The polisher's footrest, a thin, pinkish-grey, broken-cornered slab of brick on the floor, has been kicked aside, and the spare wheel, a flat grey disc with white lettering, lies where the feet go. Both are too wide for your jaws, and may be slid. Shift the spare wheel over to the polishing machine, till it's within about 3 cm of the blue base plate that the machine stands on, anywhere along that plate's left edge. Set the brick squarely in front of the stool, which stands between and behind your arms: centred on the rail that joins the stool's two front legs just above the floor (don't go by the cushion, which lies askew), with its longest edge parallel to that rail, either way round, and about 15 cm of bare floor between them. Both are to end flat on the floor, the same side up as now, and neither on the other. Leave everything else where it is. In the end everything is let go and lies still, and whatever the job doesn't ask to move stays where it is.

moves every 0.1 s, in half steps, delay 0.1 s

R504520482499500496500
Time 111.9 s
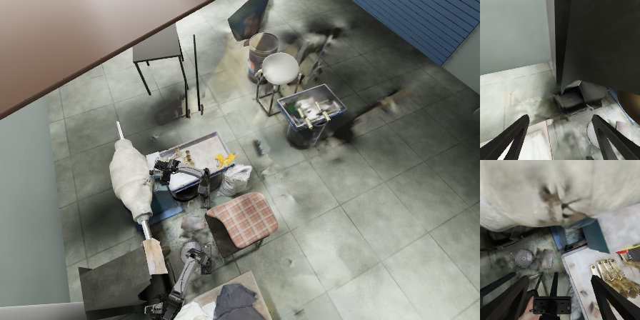C562 R354915432450586496492500600093 L373918227417556491487497599092

R510542466500502492500
R514560453499504490500
R518558452501508496500
R514548459502510501500
R513546461503512503500
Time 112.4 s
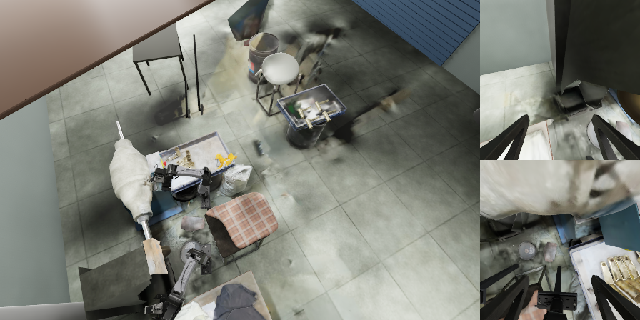C562 R357927423460591493488502599093 L373918227417556491487497599092

R509548463503514503500
R511554462502514501500
R505534478503514503500
R503534479502514506500
R505538472502514506500
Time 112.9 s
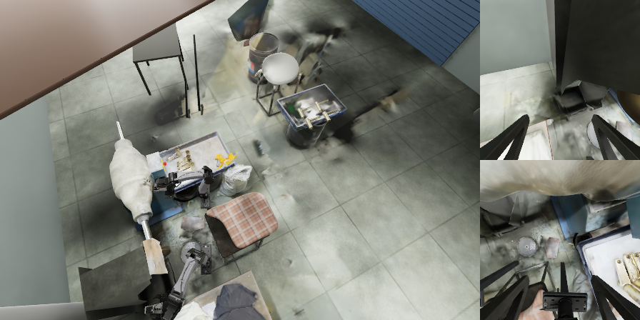C562 R361940414465593496490500599093 L373918227417556491487497599092

R512556460502510501500
R505536474501510502500
R504536476501512504500
R504542470501514502500
R512560460501512498500
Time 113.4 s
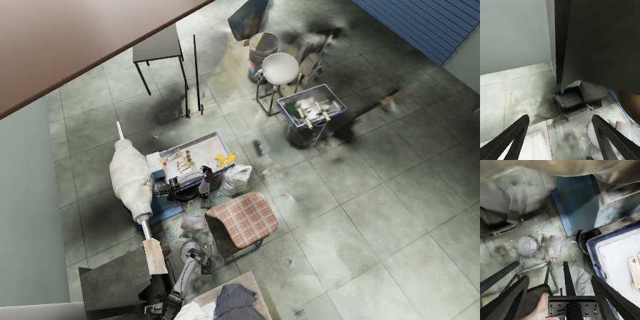C562 R364950407467595498491499600093 L373918227417556491487497599092

R507542471500510500500
R503544472502512499500
R506550467502512499500
R513566455503510495500
R509550471503510497500
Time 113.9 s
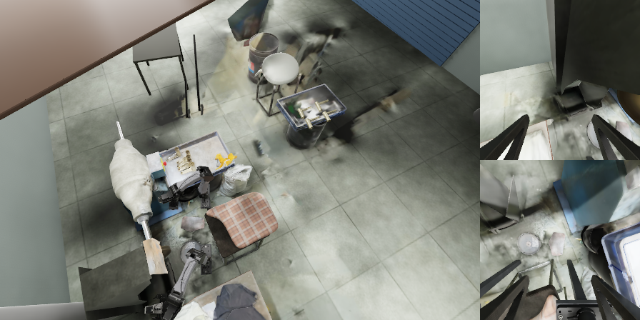C562 R368960398472596499492499600093 L373918227417556491487497599092

R505548472501512498500
R506550467502512499500
R515566457503510495500
R511550470503510497500
R509548471501512498500
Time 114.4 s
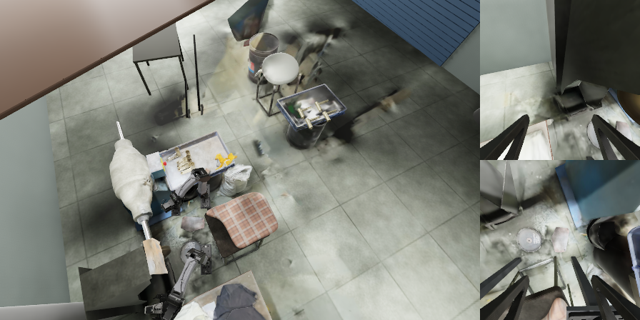C562 R372972390477597500493498600093 L373918227417556491487497599092

R510552466500512500500
R520568458503510495500
R516554473503508497500
R511550470501510498500
R512554466499510498500
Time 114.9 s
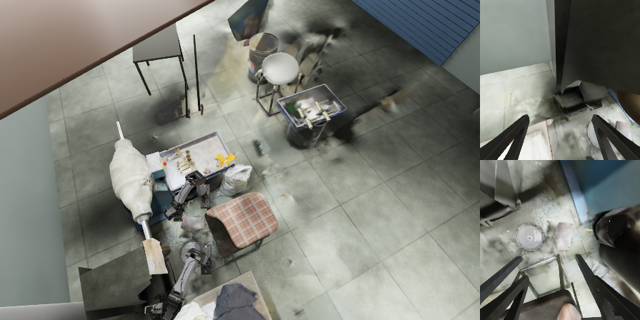C562 R375983383481598502496498600093 L373918227417556491487497599092

R522570457501508496500
R519554472501508496500
R519552470501508496500
R519554464499510496500
R528570457500508492500
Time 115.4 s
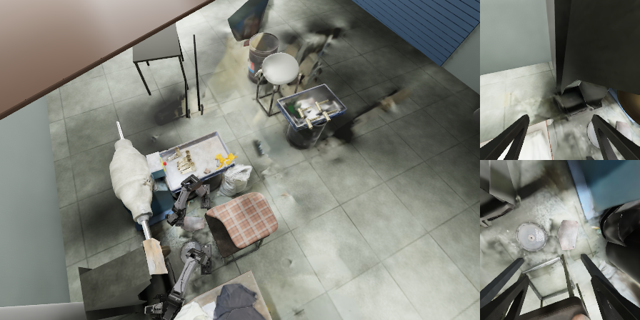C562 R378993376483599502497497600093 L373918227417556491487497599092

R523552469500508494500
R520550466498508494500
R522554459497508495500
R528568451498508492500
R520548459496506493500
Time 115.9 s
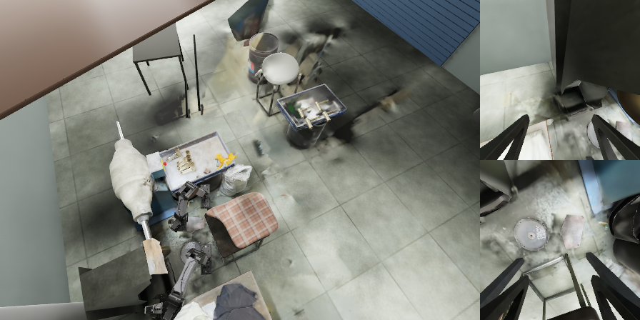C562 R383999369487599504499495600093 L373918227417556491487497599092

R516544452494508493500
R517548446495508495500
R525564439496508493500
R522548459498506492500
R522548459498508492500
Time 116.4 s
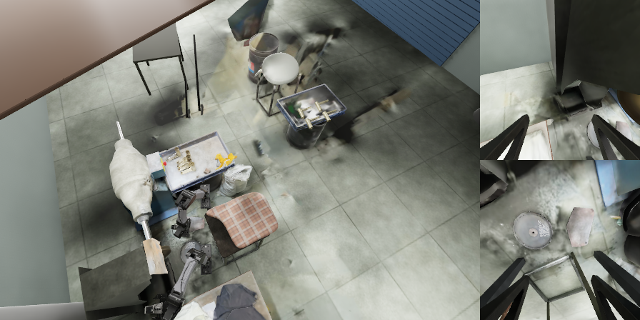C562 R387999362491599504500496600093 L373918227417556491487497599092

R521550455496508493500
R529568447498506492500
R528550464500506492500
R526550464500506492500
R524554458498508492500
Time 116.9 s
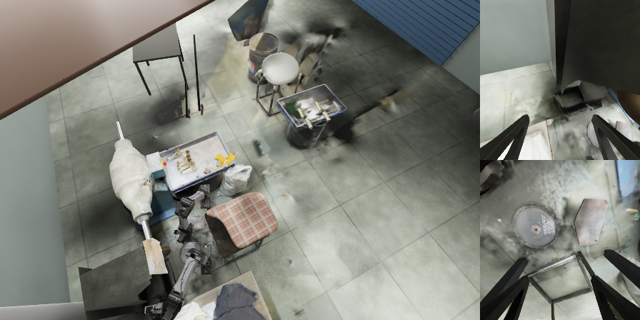C562 R391999354494600503501497600093 L373918227417556491487497599092

R530570451500508492500
R529554468502506491500
R529552470502506491500
R528554466500508492500
R532570456499508490500
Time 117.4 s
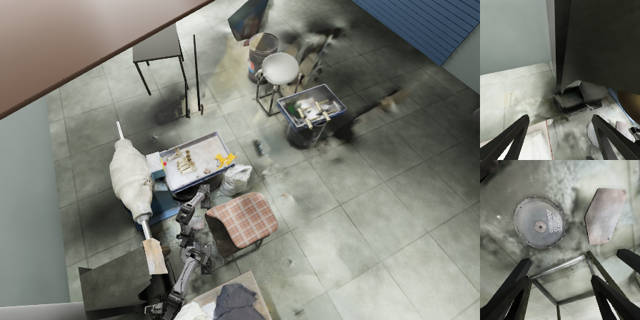C562 R395999346496600502503498600093 L373918227417556491487497599092

R532554473502506491500
R533554475503506489500
R532556471503506489500
R532564465503506489500
R538564478505506488500
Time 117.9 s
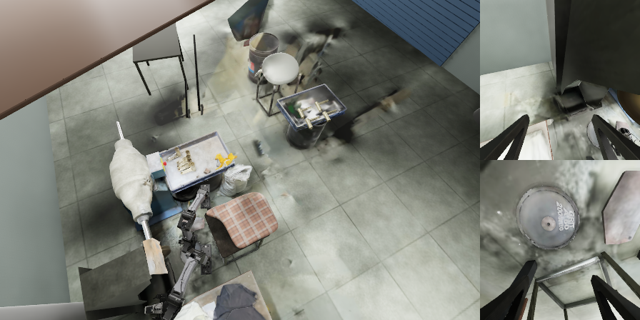C562 R399999337500600499505501600093 L373918227417556491487497599092

R536556488506506490500
R531546494506506490500
R526538497506506492500
R521528501506504492500
R519526503507504494500
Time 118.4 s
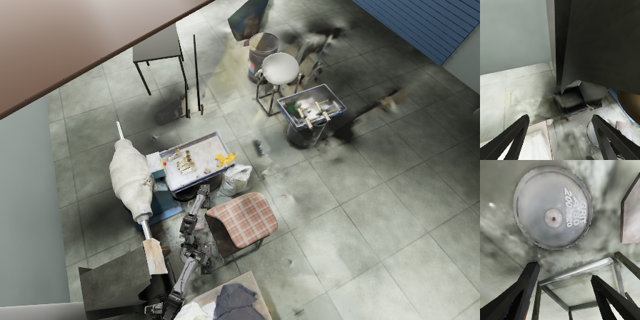C562 R403999332503600498506502600093 L373918227417556491487497599092

R520526507507504494500
R521528509507504494500
R521528511506502492500
R520528507506502492500
R520526505507502494500
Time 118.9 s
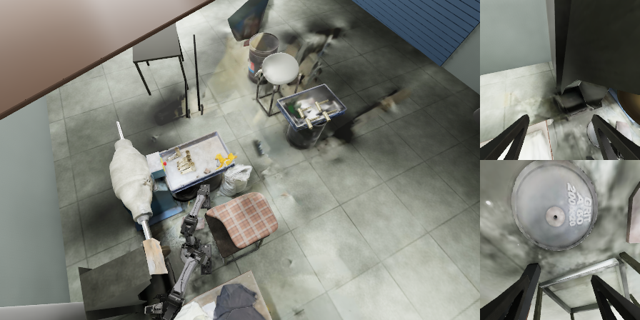C562 R404999330503600498507502600093 L373918227417556491487497599092

R518520506507502494500
R518516512507502494500
R515514517509504494500
R513514517509504496500
R511514518509502496500
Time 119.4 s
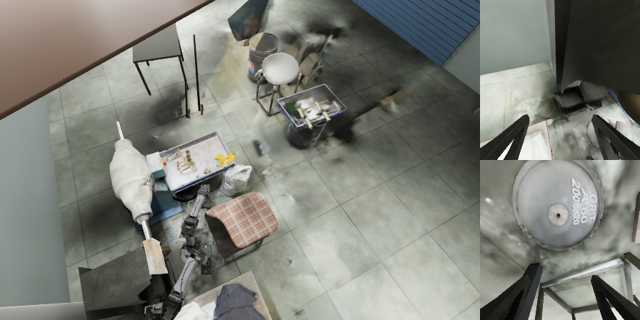C562 R405999329504600497507503600093 L373918227417556491487497599092

R511512520509502496500
R512510522509502496500
R511506520507502496500
R508504514505500497500
R504502509
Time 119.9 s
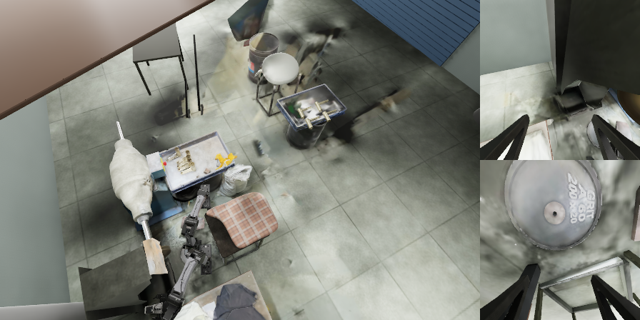C562 R406999330505600499508501600093 L373918227417556491487497599092

R502500508
R499500504
hold
hold
R512514491498502492500
R528530480496504485500
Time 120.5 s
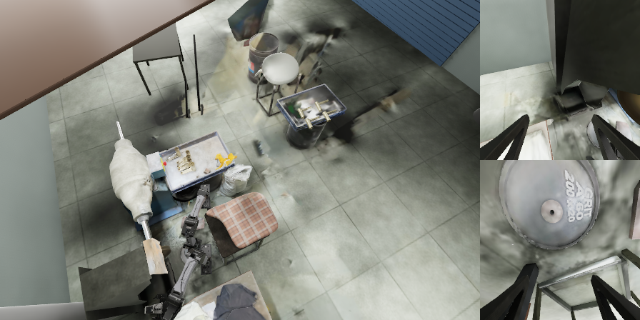C562 R406999331507600500508499600093 L373918227417556491487497599092

R542550470494506479500
R551560466493508475500
R548550471494508479500
R540552473495506483500
R535554474496506486500
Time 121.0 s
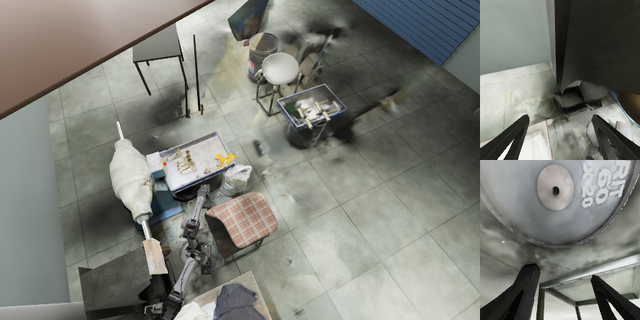C562 R413999327518598498511500599093 L373918227417556491487497599092

R522538475496504491500
R515534488498504494500
R511532493
R505534488499502502500
R504534493499502504500
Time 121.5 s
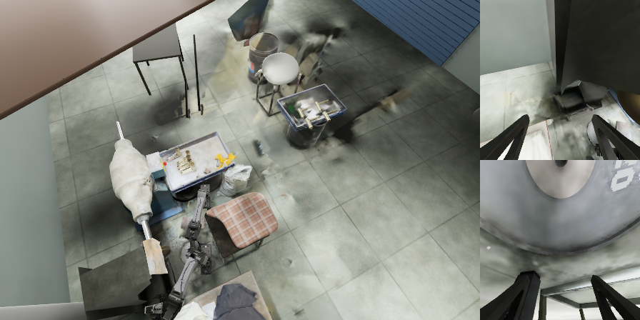C562 R416999324522598496513501599093 L373918227417556491487497599092

R503528497500502508500
R499524496501502510500
R496518493499502511500
R491516490499502513500
R489516490499502511500
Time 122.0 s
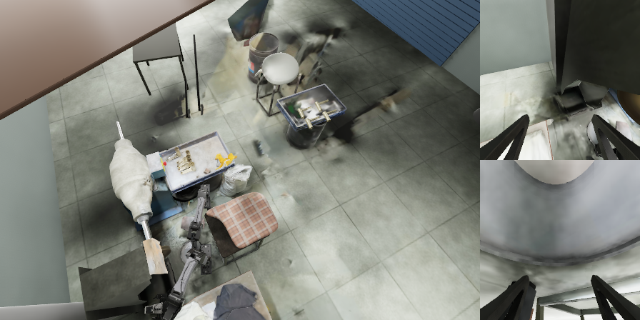C562 R419999325521598497513501599093 L373918227417556491487497599092

R489514490498502509500
R488514495500502508500
R489514497500502508500
R490514494500500506500
R491514496500500506500
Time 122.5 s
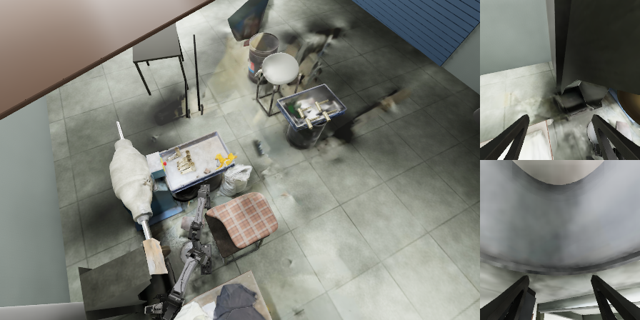C562 R418999324519598496513501599093 L373918227417556491487497599092

R491510496500500506500
R491504496500500506500
R491504496500500506500
R491504498500500506500
R491504498500500506500
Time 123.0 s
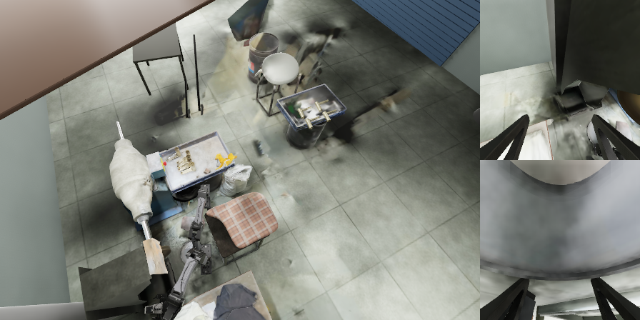C562 R418999324519598496513502599093 L373918227417556491487497599092

R491504498500500506500
R491504498500500506500
R493504498
R494504500
R496504501
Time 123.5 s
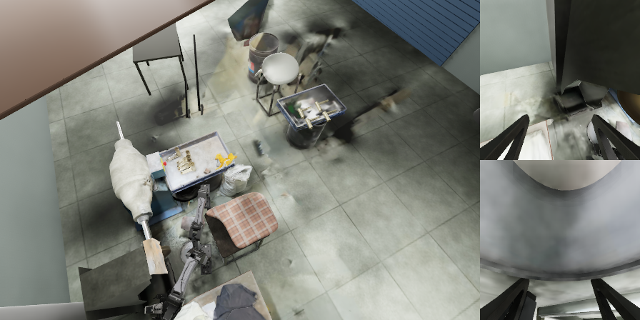C562 R418999323517598496513502599093 L373918227417556491487497599092

R497502503
R499502502
R499502502
R499502502
R499502502
R499502502
R499502502
R499502502
R499506502
R497510503
R499510502
R499510502
R500510506
R500510506
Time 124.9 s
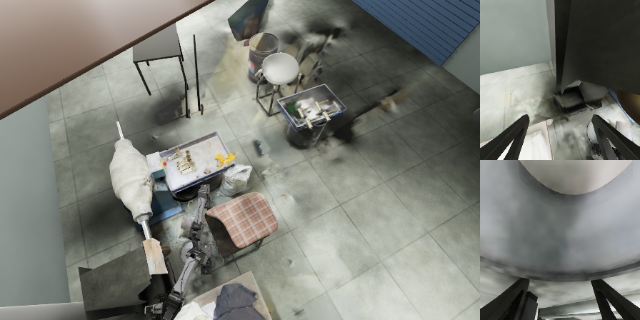C562 R417999323516599496513502599092 L373918227417556491487497599092

R500510506
R500510506
R502510508
R502510508
R500510508
R502510508
R502510508
R502510508
R502510508
R502504508
R502496508
R494494508
R488492509
R480492511
R474494513
R471494514502500501500
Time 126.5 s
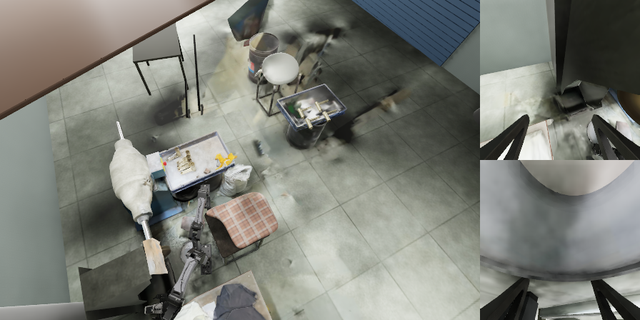C562 R417999323516599495513503599092 L373918227417556491487497599092

R467496515503500505500
R461496517504500509500
R453496519505500511500
R442496522504502514500
R432494524505504517500
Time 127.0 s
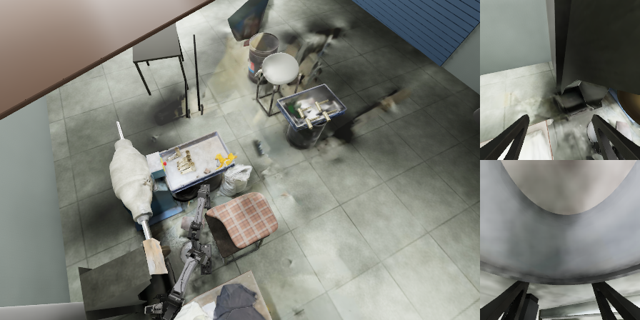C562 R415999323516599495514502599092 L373918227417556491487497599092

R420494527505506519500
R412494526506508523500
R404492528507510525500
R396492530507512527500
R393492533508514529500
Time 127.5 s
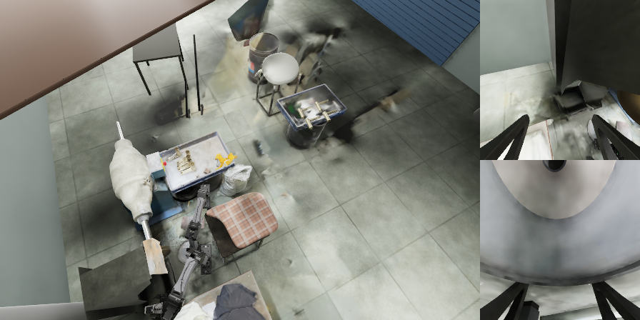C562 R407999326510599496517502599092 L373918227417556491487497599092

R391490535510516528500
R500500500500500500500
R500500500500500500500
R517500495
R514500496
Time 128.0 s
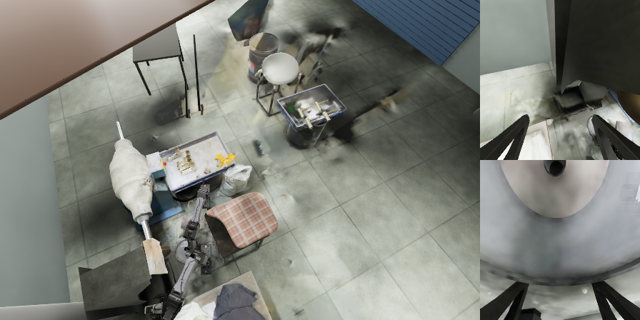C562 R403999327507600496519502598092 L373918227417556491487497599092

R513494494501500504500
R511488495502500508500
R509486496503500510500
R505484497502500508500
R499484498
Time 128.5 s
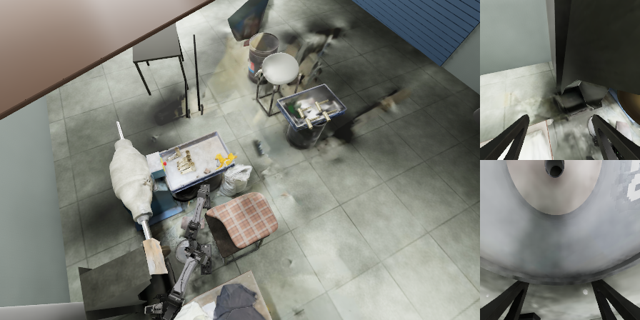C562 R403999327501600498519502598092 L373918227417556491487497599092

R492484502
R483484505499502498500
R475484507499504498500
R465484509501506498500
R454484512501508496500
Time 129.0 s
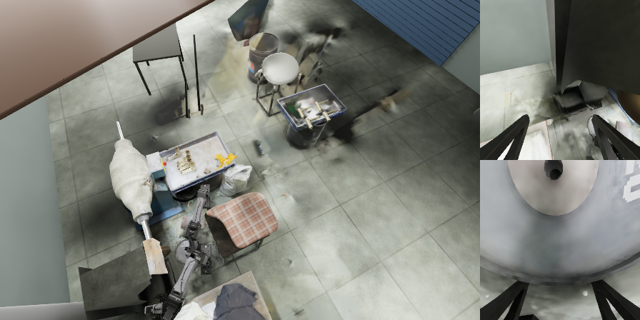C562 R403999327499600498520502598092 L373918227417556491487497599092

R442484515501510498500
R436484517501510498500
R436484517502510499500
R436484517502510499500
R437484519501510498500
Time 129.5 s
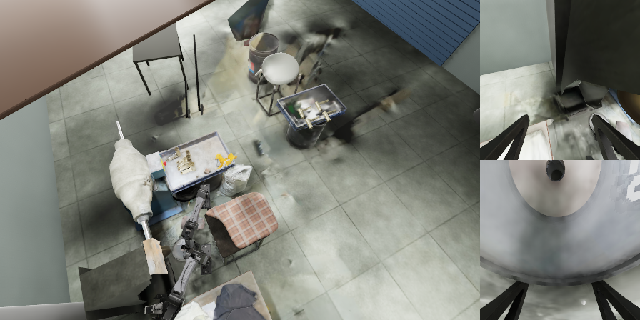C562 R394999329500600497527502596092 L373918227417556491487497599092

R437484519501510498500
R437484519501512498500
R439484518501512498500
R439484518501512498500
R438484516501512498500
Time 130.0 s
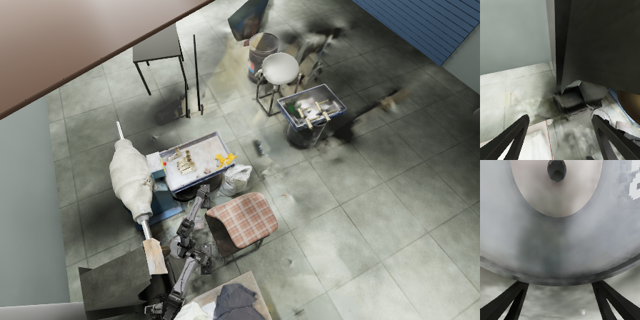C562 R383999333500600498535502594092 L373918227417556491487497599092

R436486517499512498500
R439486518499514498500
R441488520501512498500
R442490522501512498500
R442490524501512498500
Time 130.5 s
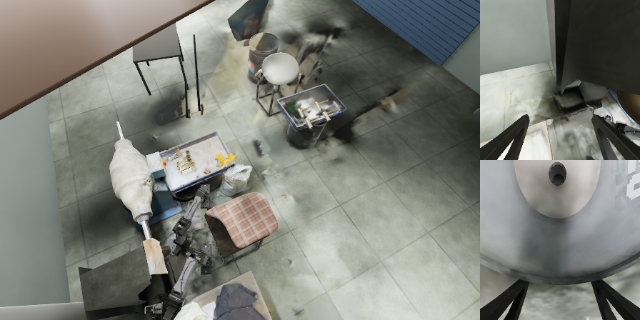C562 R373999337500600497544503590092 L373918227417556491487497599092

R443488527501514498500
R442488532501514498500
R444488531501514496500
R445490533501514496500
R447490533501514496500
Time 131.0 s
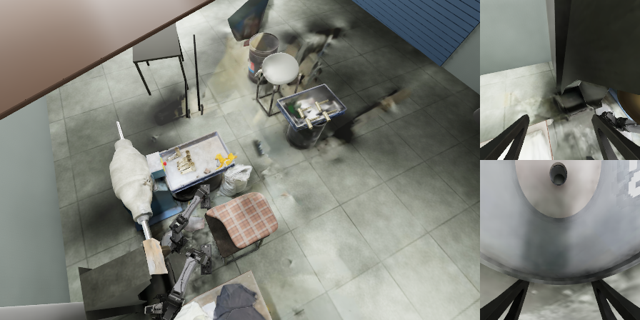C562 R363999341499600497553503585092 L373918227417556491487497599092

R447490535501516496500
R449490534501516496500
R448490537501518496500
R450490536501518496500
R450490538501520496500
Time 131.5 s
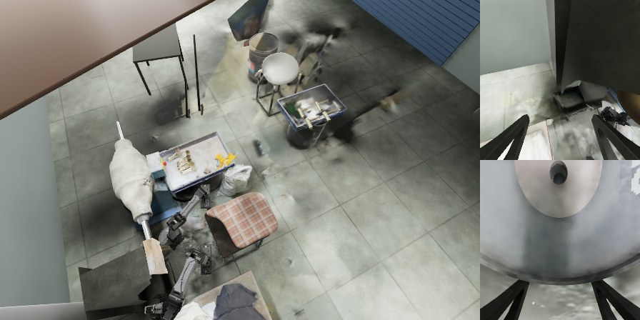C562 R353999347499600497561503579092 L373918227417556491487497599092

R451490540501522496500
R454490539501522496500
R458490538501522496500
R466490536501518496500
R474490534501514496500
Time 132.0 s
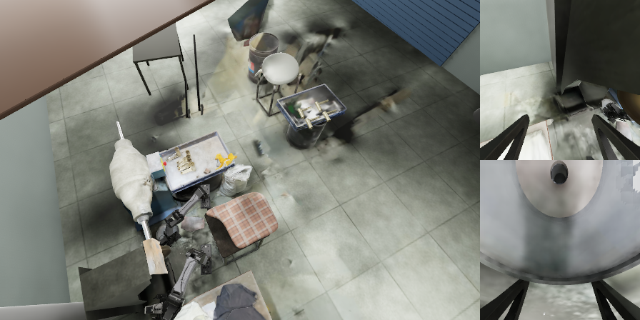C562 R345999353499600496570503571092 L373918227417556491487497599092

R482490525501510496500
R487490520501506496500
R494488510501504496500
R499484504501504496500
R504470499501504496500
R509454494501504496500
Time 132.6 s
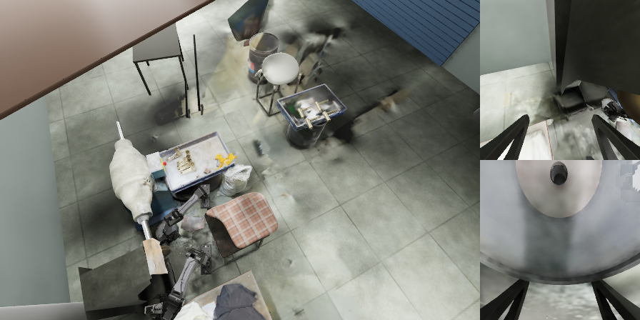C562 R343999355499600497573503569092 L373918227417556491487497599092

R509454494501504496500
R492454486
R474454474495504503500
R472454472495502503500
R472454472495502503500
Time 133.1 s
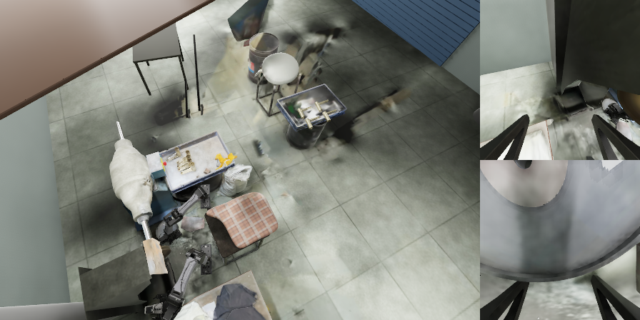C562 R347999359502600500574499567093 L373918227417556491487497599092

R472454472495502503500
R472456472495502503500
R475464476495500503500
R485478483
R499494496
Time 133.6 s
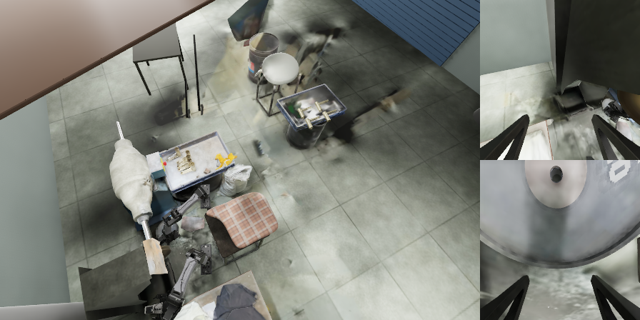C562 R343999355499600498575502567093 L373918227417556491487497599092

R510506506
R512508507
R509508504
R507506502
R504506501
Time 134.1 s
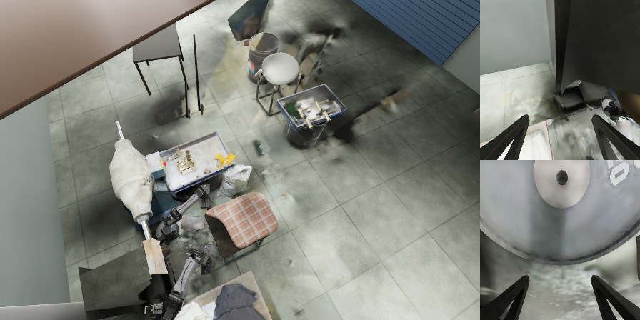C562 R343999355500600498575502567093 L373918227417556491487497599092

R504506501
R504506501
R504506501
R504506501
R512486505500490500500
R519468509502480501500
R530444519504468507500
R514416505498458517500
R498410499493452527500
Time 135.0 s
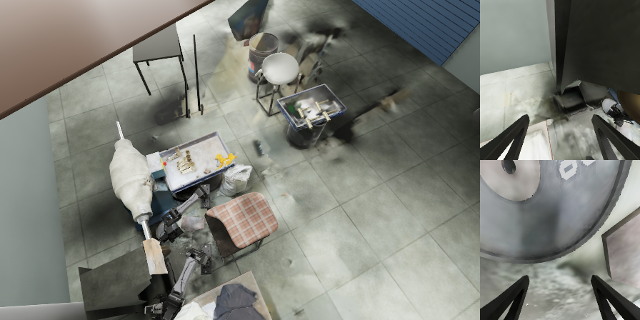C562 R354999363507600505568492572093 L373918227417556491487497599092

R488420501492452531500
R483442505491458529500
R494458518495460526500
R501466527496462526500
R509464533497462528500
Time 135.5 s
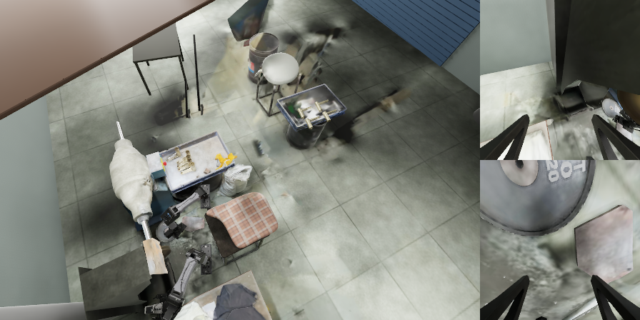C562 R363999371502600505548495587093 L373918227417556491487497599092

R487468512495470526500
R484472508493472527500
R482474511491472529500
R499474527493470527500
R493480520496476524500
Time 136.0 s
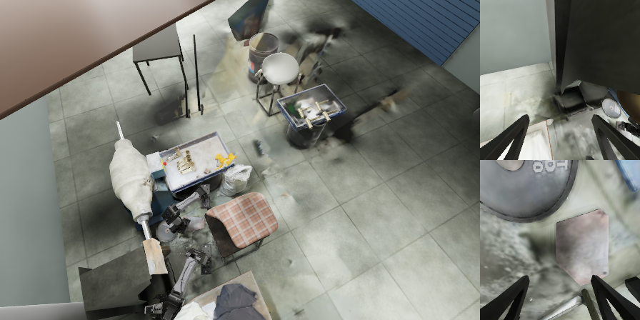C562 R372999381497600505532496595093 L373918227417556491487497599092

R485484514494478524500
R477486506492480525500
R482488511494482524500
R493490519497484519500
R484492508497488519500
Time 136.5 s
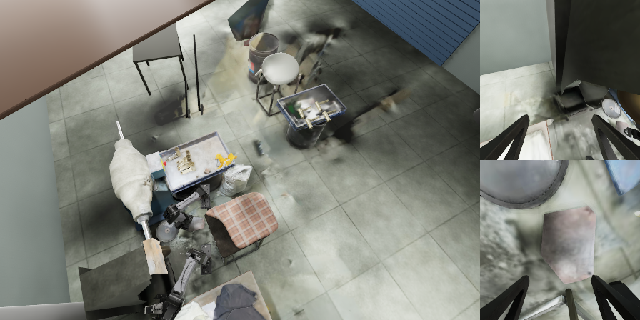C562 R378999388493600504520498598093 L373918227417556491487497599092

R484494508498490517500
R487498512498492515500
R492498517499494513500
R495500522501494512500
R498502523503496512500
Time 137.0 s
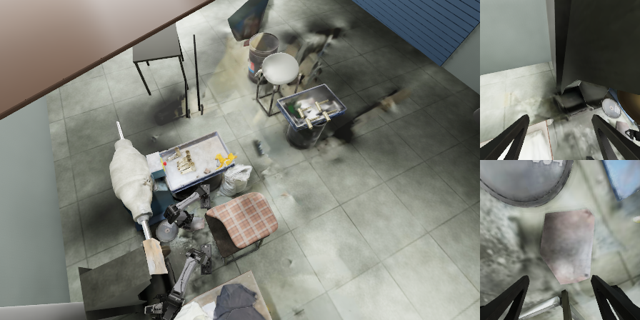C562 R379999389489599501514500599093 L373918227417556491487497599092

R500504525503496510500
R500504525503496510500
R497502521503496510500
R494502516503498510500
R491500513503500510500
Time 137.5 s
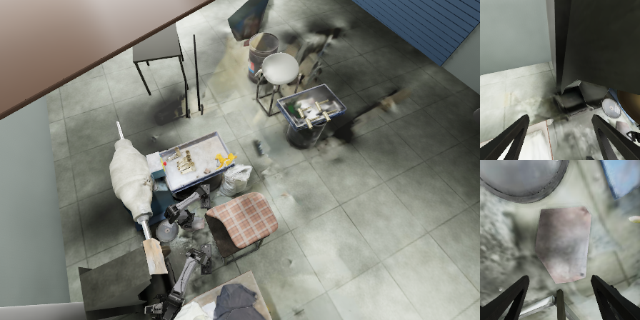C562 R381999391488599501512500599093 L373918227417556491487497599092

R489500513503500510500
R491500513502500508500
R491502515504500507500
R495502514503500505500
R496500507
